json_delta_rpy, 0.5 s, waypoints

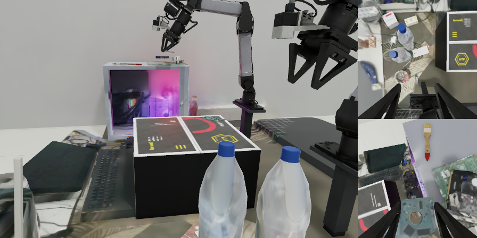R 408 -422 494, 52 -19 -83, -32 -95 1, 65. L 213 363 447, 41 -1 -91, -1 -100 1, 69. Camera 543 806 507, -16 -94 -29, -99 16 1

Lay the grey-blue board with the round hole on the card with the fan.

{"right": {"position": {"x": -17.9, "y": -111.7, "z": 53.6}, "rotation": {"roll": -0.6, "pitch": -4.5, "yaw": -12.1}, "grip": 0.26}, "left": {"position": {"x": 0.1, "y": -0.1, "z": 0.1}}}
